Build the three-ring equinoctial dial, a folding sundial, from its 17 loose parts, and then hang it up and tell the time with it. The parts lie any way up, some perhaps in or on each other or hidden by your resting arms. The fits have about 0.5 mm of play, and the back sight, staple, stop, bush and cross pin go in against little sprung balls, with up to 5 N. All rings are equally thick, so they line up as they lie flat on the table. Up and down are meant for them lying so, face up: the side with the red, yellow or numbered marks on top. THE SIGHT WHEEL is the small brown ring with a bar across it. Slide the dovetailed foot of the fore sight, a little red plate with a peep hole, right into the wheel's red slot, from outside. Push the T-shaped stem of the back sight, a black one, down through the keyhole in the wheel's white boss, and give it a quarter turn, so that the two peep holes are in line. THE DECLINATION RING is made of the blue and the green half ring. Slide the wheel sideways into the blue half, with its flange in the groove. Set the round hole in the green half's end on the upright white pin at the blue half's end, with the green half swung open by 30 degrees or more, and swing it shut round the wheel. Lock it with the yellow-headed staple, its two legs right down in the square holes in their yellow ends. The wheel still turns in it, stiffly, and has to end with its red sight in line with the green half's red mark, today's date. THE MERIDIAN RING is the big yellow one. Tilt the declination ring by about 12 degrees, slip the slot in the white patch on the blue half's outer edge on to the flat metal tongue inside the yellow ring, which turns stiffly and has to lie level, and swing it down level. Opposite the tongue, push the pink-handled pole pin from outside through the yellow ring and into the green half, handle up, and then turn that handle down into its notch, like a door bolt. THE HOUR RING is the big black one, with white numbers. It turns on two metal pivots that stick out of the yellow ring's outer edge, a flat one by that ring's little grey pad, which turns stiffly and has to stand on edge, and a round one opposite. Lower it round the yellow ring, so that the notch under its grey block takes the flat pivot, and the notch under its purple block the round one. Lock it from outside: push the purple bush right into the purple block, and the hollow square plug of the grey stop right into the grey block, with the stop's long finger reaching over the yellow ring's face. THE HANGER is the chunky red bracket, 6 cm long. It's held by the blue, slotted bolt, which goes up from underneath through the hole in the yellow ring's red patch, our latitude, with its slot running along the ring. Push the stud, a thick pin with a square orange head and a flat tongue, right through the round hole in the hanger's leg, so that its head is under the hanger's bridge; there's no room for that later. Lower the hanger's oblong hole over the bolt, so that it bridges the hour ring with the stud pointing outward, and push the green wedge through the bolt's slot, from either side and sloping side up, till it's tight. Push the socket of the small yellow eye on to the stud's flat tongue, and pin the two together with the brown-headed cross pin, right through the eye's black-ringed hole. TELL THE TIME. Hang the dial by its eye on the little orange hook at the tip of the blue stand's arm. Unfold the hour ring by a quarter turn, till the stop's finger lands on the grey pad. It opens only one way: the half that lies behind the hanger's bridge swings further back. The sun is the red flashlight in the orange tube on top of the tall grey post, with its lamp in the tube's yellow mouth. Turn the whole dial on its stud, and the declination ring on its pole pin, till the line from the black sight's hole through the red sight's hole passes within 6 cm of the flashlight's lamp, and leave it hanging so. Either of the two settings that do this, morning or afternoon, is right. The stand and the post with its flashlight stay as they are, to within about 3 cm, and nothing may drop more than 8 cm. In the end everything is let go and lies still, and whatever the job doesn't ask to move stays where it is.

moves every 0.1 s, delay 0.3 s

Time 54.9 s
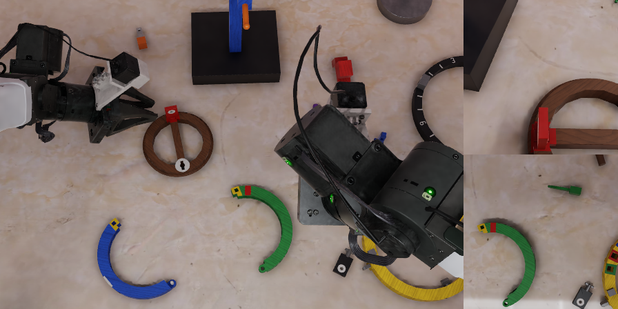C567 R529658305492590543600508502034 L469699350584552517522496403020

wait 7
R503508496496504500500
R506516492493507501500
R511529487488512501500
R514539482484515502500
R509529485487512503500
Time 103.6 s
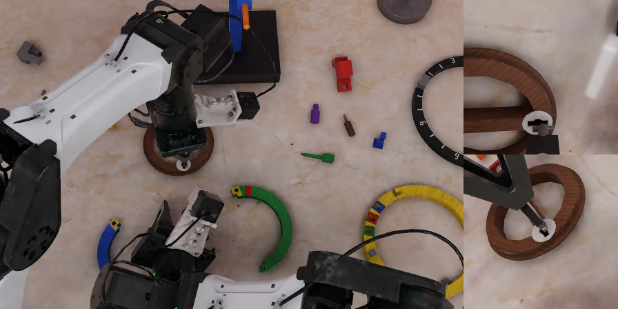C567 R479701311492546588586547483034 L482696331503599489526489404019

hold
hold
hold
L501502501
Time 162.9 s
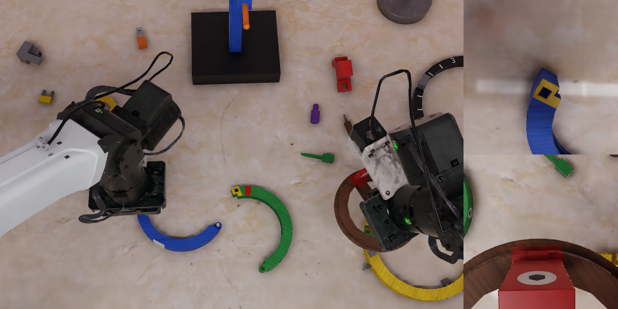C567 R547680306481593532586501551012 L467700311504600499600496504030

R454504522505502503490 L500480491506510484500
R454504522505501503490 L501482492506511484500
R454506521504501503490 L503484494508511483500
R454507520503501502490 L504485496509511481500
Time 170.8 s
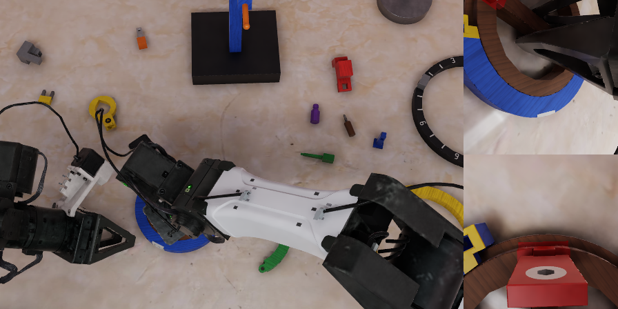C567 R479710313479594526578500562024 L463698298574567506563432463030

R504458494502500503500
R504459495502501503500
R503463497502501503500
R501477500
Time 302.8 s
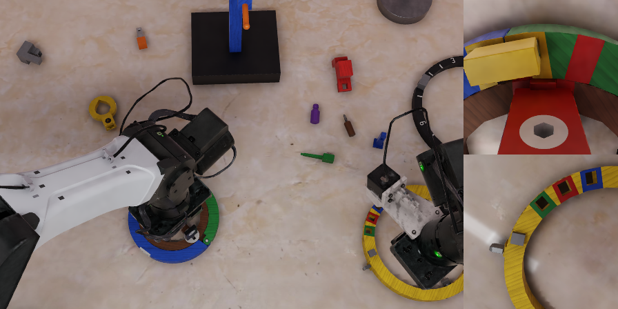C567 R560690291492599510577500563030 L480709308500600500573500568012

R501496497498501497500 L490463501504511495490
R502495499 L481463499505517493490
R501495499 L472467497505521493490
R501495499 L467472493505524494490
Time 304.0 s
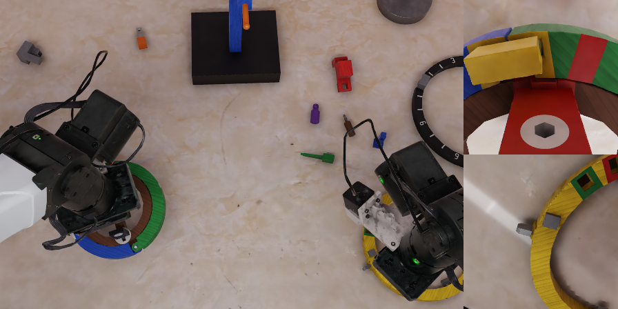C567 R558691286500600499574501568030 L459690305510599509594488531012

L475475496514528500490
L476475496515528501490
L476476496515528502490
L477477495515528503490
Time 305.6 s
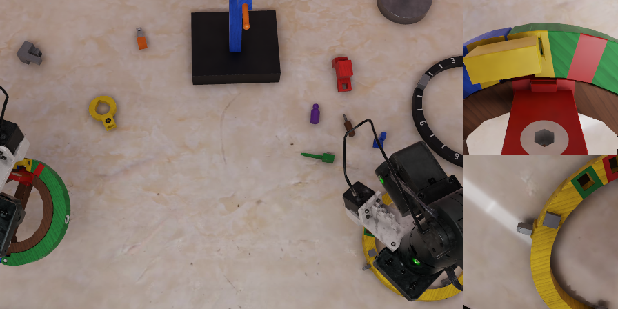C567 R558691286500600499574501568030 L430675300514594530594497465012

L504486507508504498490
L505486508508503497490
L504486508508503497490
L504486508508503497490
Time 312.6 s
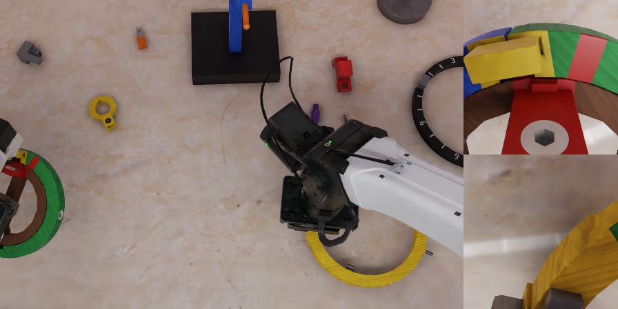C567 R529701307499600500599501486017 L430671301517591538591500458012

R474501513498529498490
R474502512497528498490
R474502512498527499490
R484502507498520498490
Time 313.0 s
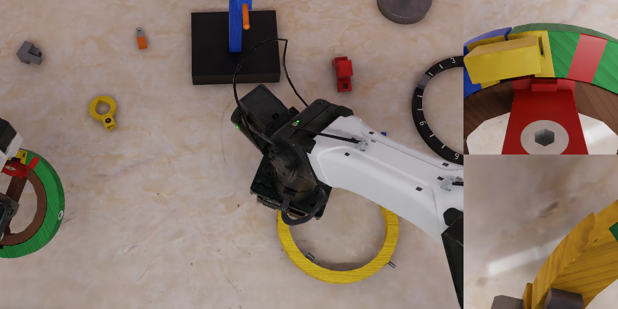C567 R520701313498600501592502460017 L430671301517591538591500458012

R488507504498515498490
R491512502497512498490
R493512501497509498490
R495514500498506498490
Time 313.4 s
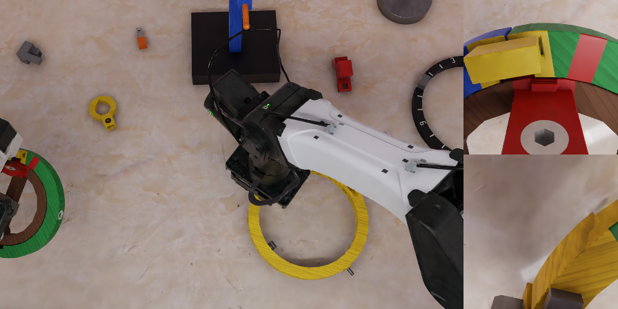C567 R512701318497600502581504441017 L430671301517591538591500458012

R496513499499503499490
R496514500
R497514499
R499516497498501498490
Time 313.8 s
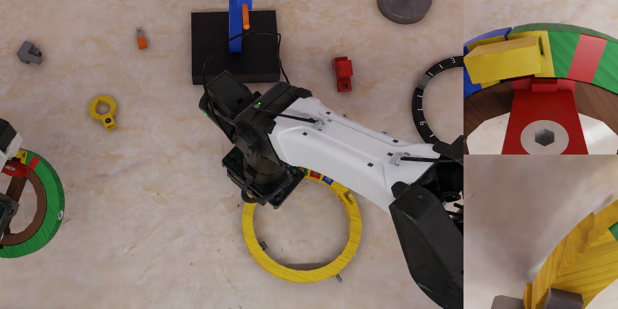C567 R511704319498600500576501435017 L430671301517591538591500458012

R500517496498501498490
R500515496498501498490
R500515496498501498490
R500515496498501498490
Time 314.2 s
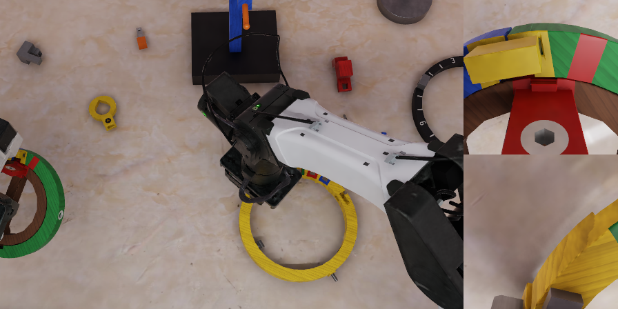C567 R510705319497600501576503435017 L430671301517591538591500458012

R500514496498501498490
R501512495498501498490
R500510496498501498490
R500509496498501498490
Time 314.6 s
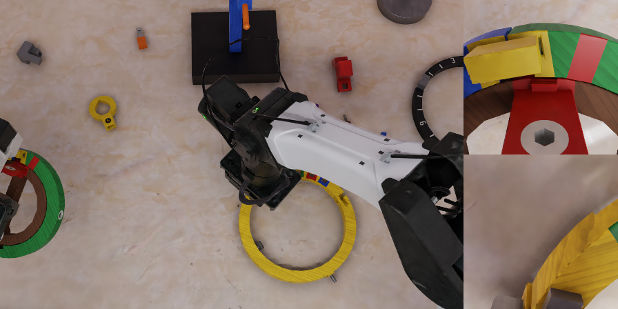C567 R510707319497600501575503434017 L430671301517591538591500458012

R500508496498501498490
R500508496498501498490
R500507497
R500504498
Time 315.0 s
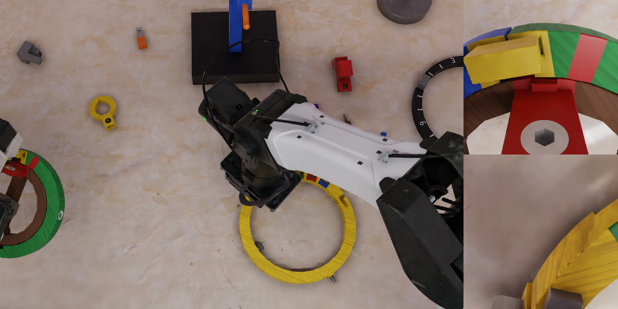C567 R510708319498600501575502434017 L430671301517591538591500458012

hold
hold
hold
R500500500500500500515
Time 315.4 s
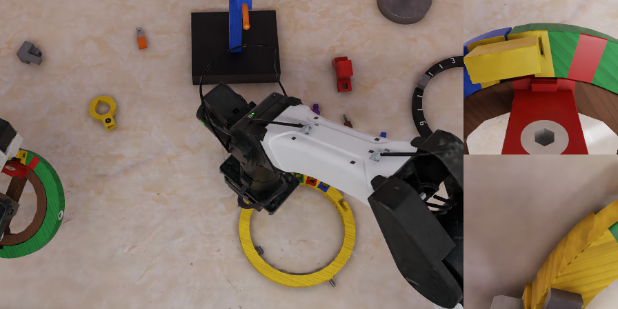C567 R510710318499600499575500434017 L430671301517591538591500458012

R500500500500500500515
R500500500500500500512
hold
hold
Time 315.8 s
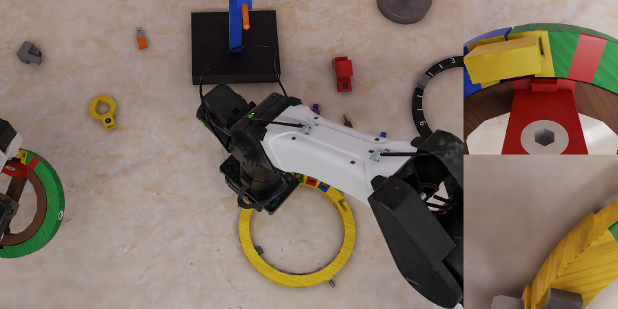C567 R510710318499600499575500433025 L430671301517591538591500458012

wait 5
R501494499499500499500
R502488498
R502479498
R502471499500499499500
R504460498501497498500
R506450497503495498500
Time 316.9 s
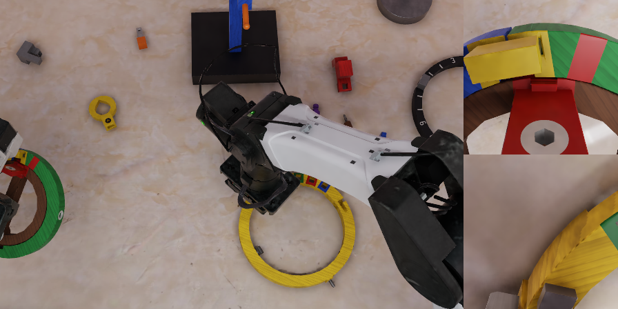C567 R511709318500600498575499433030 L430671301517591538591500458012

R510443493505493497500
R515440491507490495500
R516446491507490494500
R518448491507488493500
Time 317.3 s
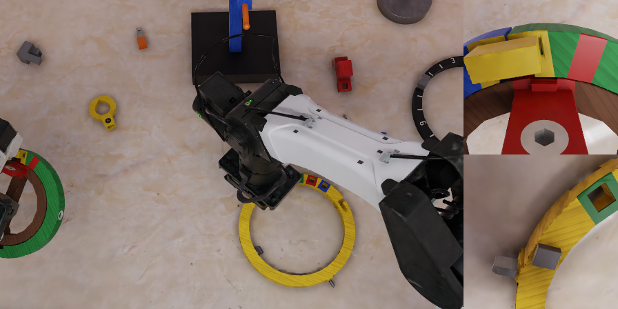C567 R511702317502600497575496435030 L430671301517591538591500458012

R518449490508487493500
R518449490509486493500
R518447487512483492500
R518447485513481491500
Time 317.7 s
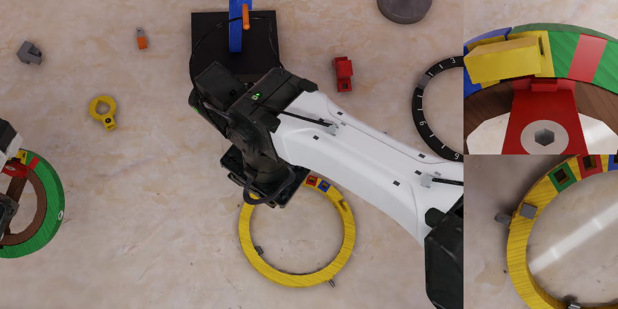C567 R513688314506600502581496441030 L430671301517591538591500458012

R518452483515479490500
R518457484515479490500
R518465485516479490500 L509499505497496497490
R517472485516480489500 L517498510494492494490
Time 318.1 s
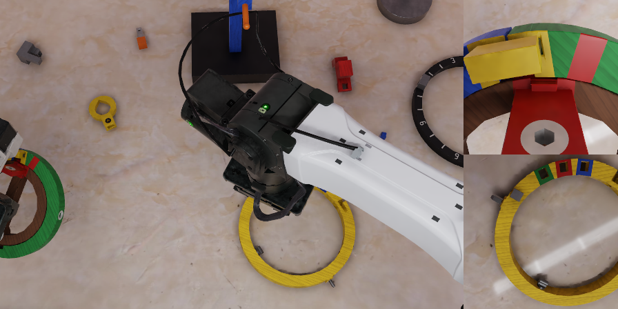C567 R515675308511599512589495455030 L430671301517591538591500458012

R516480485517480489500 L528497516491488492490
R513485486517480490500 L533496520490485491490
R512488494514486493500 L524496515493486493490
R508490497514487495500 L524497515493485494490
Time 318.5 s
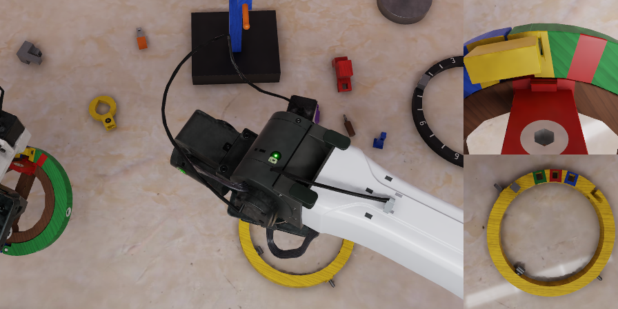C567 R517666301515595527596492475030 L434671303520592534591495459012

R504493497515487497500 L528498514493484495490
R503495496514488497500 L528499514493487496490
R500498494515486499500 L531501512492486496490
R498500495516486499500 L533501511492485497490
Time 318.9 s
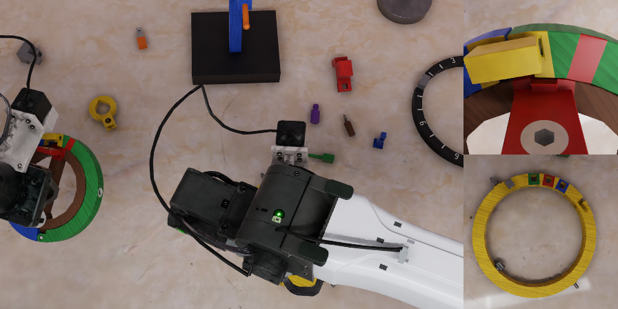C567 R519665296518591537598486488030 L442670306523593527594486468012

R499501496515488500500 L530501510493486497490
R494504496515487501500 L533503508493486498490
R493508496516487502500 L534505506493485499490
R492508495515488502500 L532504506494486499490
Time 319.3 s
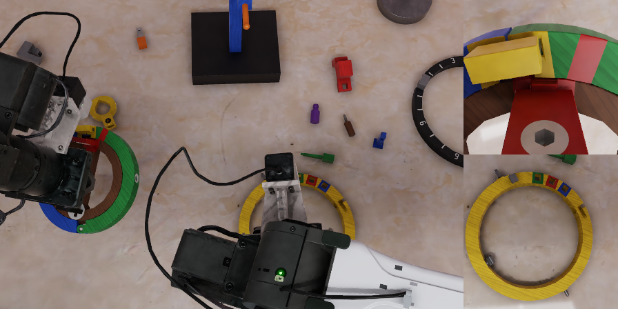C567 R520669290516586549598479503030 L455671309525595518595479478012

R490514495515488503500 L534506503494487499490
R488519495515488504500 L534506501494486500490
R488524494514488503500 L535507500494486501490
R487526495513489503500 L537509497494487501490
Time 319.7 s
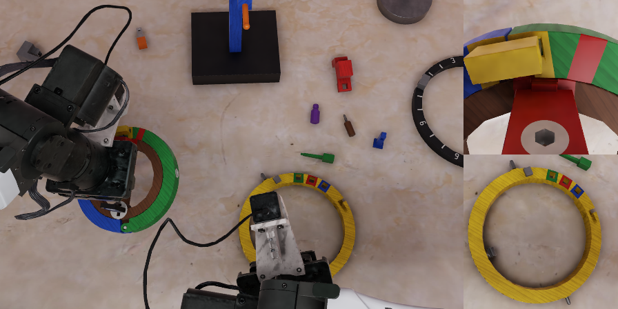C567 R519674286513581558596475514030 L466672310525596513596477486012

R485529496513490503500 L536510495494487502490
R487531497512491501500 L533510494494487502490
R489525498511492501500 L536510496494488502490
R489518499509494503500 L537511498495488502490
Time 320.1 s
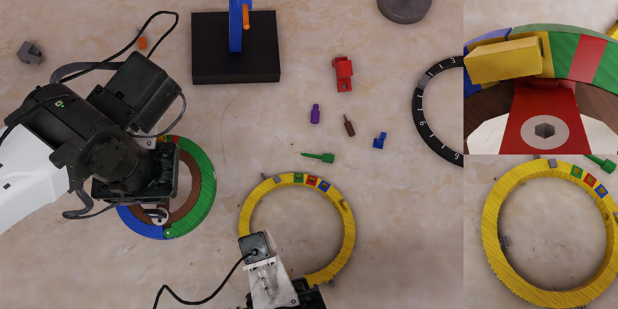C567 R517685281505574567592471525030 L480675308524597507597476497012

R491509502508496504500 L528509500496490502490
R493502503507497503500 L529509503496491501490
R495497505506498503500 L531509507496491501490
R496495505505499502500 L527507508497493501490
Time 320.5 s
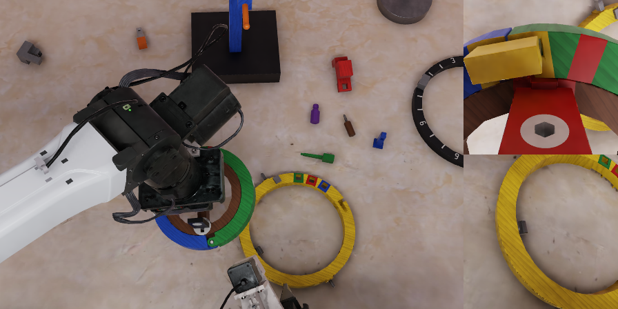C567 R516696278502570571589466530030 L493678305523597502597477505012

R498495505505499502500 L529511504496494501490
R499495505505499501500 L530513502495494501490
R499495505505499501500 L527512501495494501490
R500496504504499501500 L529515499494494501490
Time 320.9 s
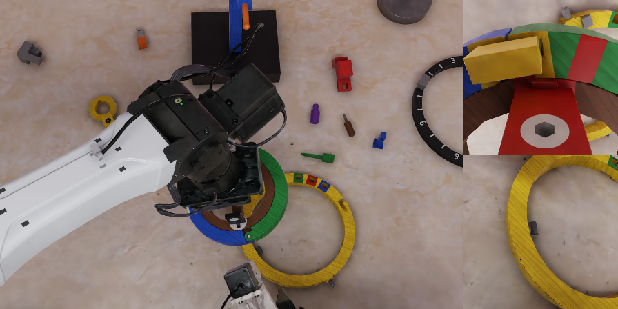C567 R515697278500569572589467531030 L503679308524597501597476511012

R500497503 L531517498493494501490
R500498502 L527515498494495501490
R499498500 L525517497495495501490
L521517496496494502490
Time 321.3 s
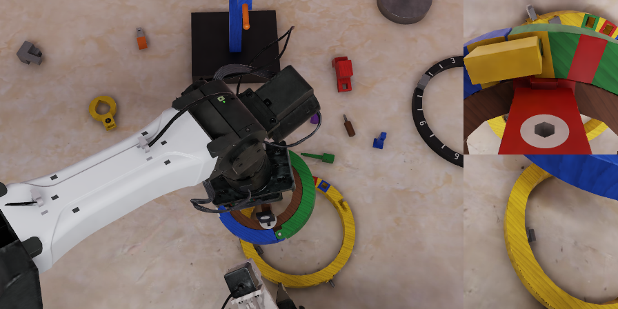C567 R514696279499566575589467530030 L514683309525597499596476516012

L522515498497494501490
L517513498498495501490
L511514496501493503490
L506513494504491504490
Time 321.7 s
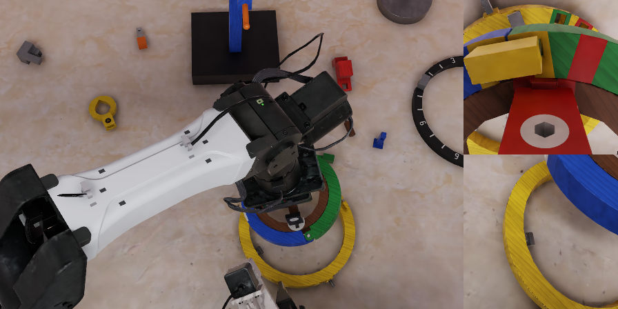C567 R514696280499565576589467530030 L523687309525597497595476520012

L504512495505492504490
L500514495506492504490
L495515497506491505490
L493513497507490505490
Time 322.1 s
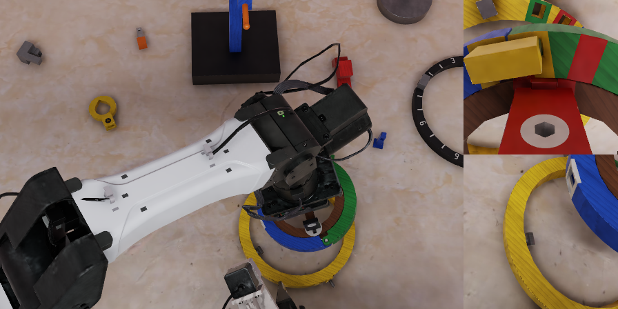C567 R514696280499565576589467530030 L528689307526596498594475523012

L494507497508491504490
L495503496508492503490
L495498498507493502490
L494493501506494501490
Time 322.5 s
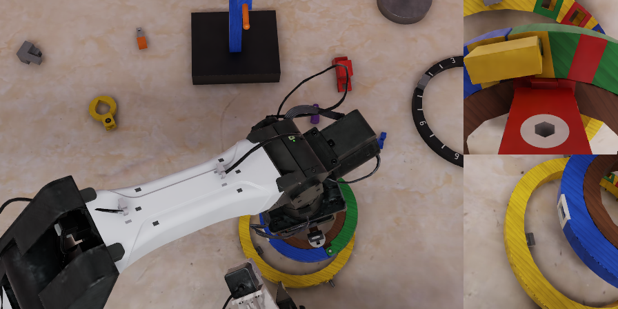C567 R514696280499565576589467530030 L529694305523597503593477528012

L494491503506495500490
L493491503505496500490
L493492502504497501490
L493493502503498501490
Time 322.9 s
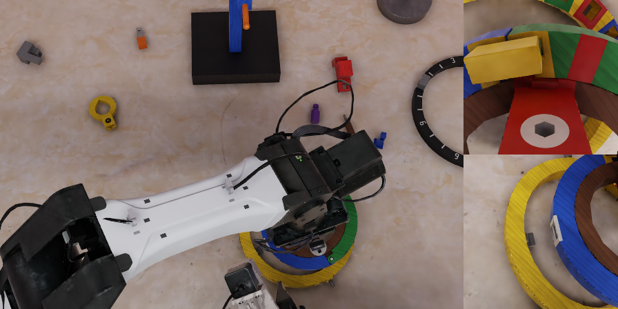C567 R514696280499565576589467530030 L529696303521598507593478531012

L494494501503498501490
L495497500
L497500499
L498502499
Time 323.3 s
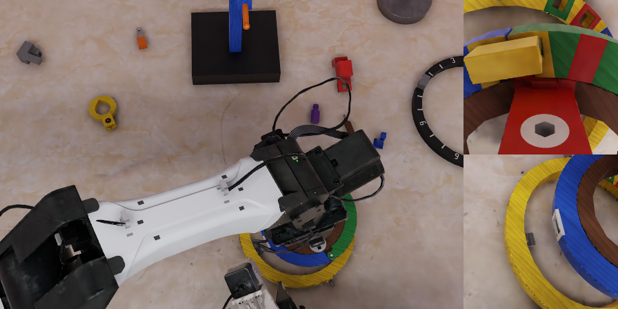C567 R514696280499565576589467530030 L529695304521597511592476532012

L499502500
hold
hold
hold
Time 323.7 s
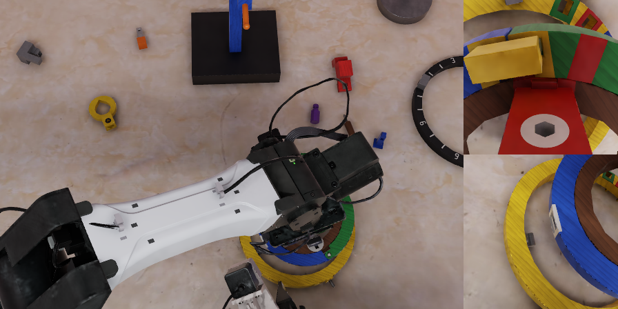C567 R514696280499565576589467530030 L528694304521597512592476532012

L501505501
L502509502
L502512502500499499490
L502512502
L501514501
L502513501
L501515501499500500490
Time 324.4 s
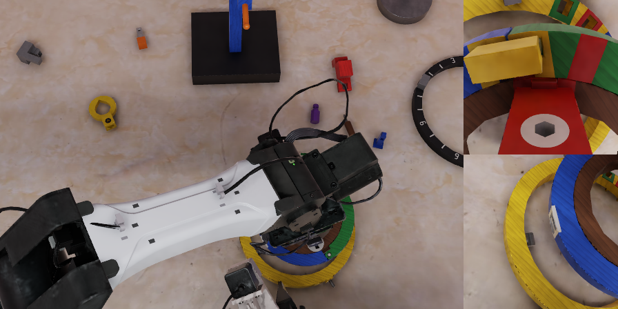C567 R514696280499565576589467530030 L528695304521597513591476532012

L500515500
L501514501
L501512500
L501511500
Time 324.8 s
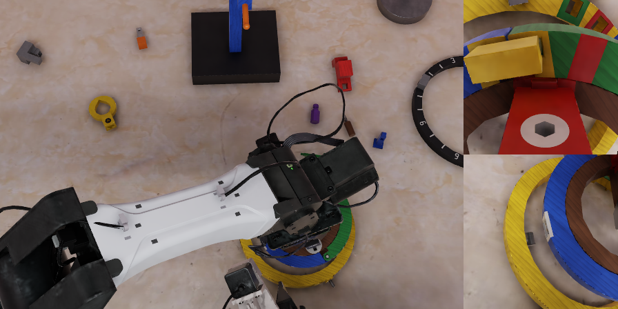C567 R514696279499566575589467530030 L528697304521597513591476533012

L501510500
L500510500
L500510500
L500510500
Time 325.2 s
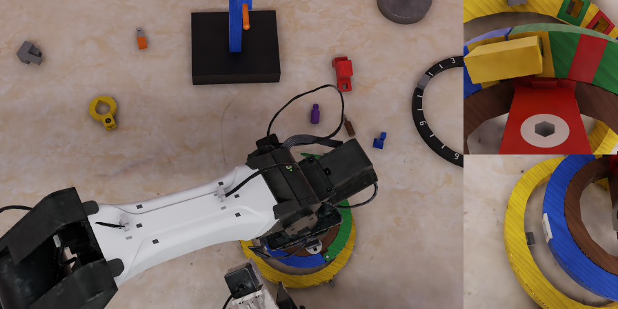C567 R514696279499566575589467530030 L528698304522597513591475533012

L500510499
L500509499
L500506498
L500503498
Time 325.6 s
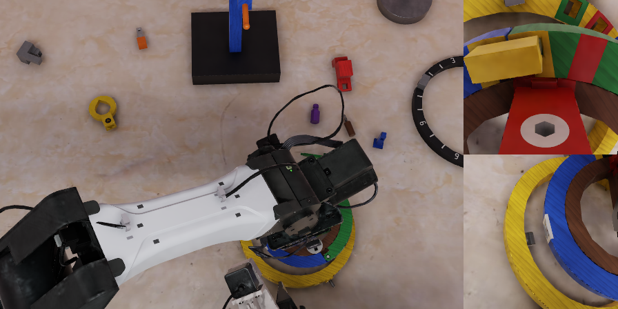C567 R514696279499566575589467530030 L528699304522597513591475533012

hold
hold
hold
hold
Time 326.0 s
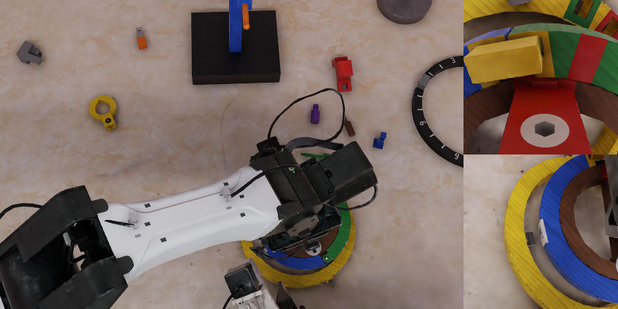C567 R514696279499566575589467530030 L528701304521597512591476533012

L500498502500499501490
L499498504
L499497504
L501497503
L501496503
L502495504
L502495504
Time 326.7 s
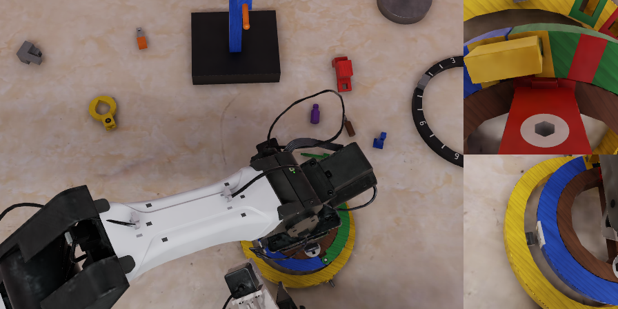C567 R514696279499566575589467530030 L528701303520597511592477533011

L502495504
L501496503
L500497503
L499499502
L499499502
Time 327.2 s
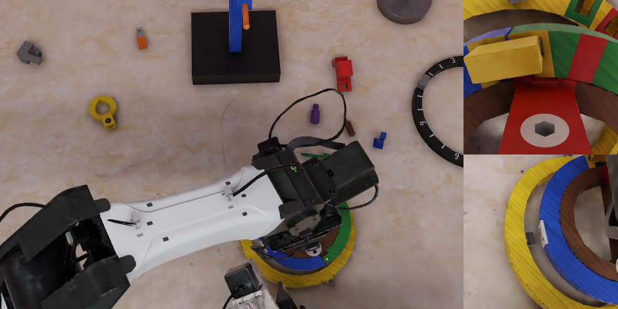C567 R514696279499566575589467530030 L528701304520597511592477533011

L499500502
L499500502
L499500502
hold
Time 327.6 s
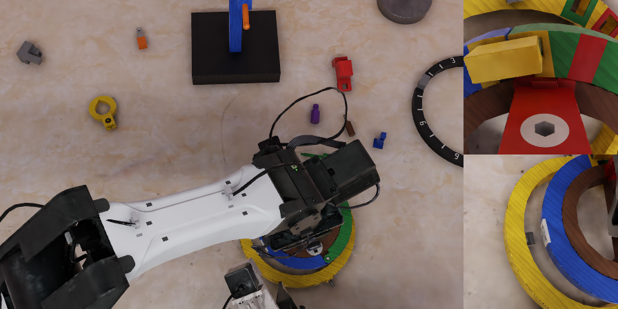C567 R514696279499566575589467530030 L528700304520597511592477533011

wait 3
L500501501
L500502501501499500490
hold
hold
L501502500
L501502500
L501502499
hold
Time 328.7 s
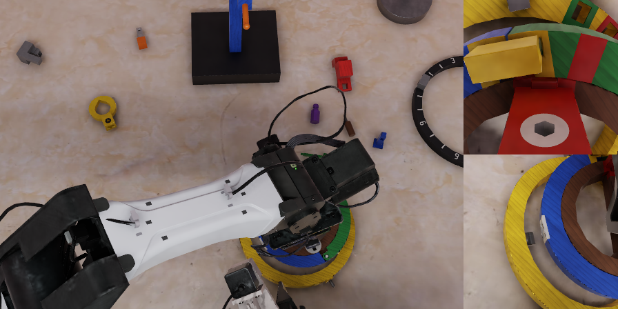C567 R514696279499566575589467530031 L528700305520597512591477534011

hold
L499502499
L499502498
L498502498
L498502498
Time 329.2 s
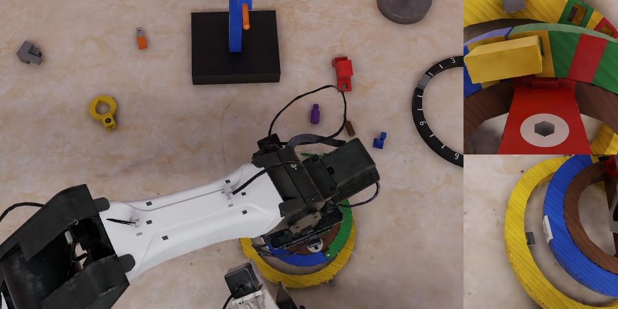C567 R514696279499566575589467530031 L528700305520597513591476534011

L499502498
L500500499
hold
hold
L500499499
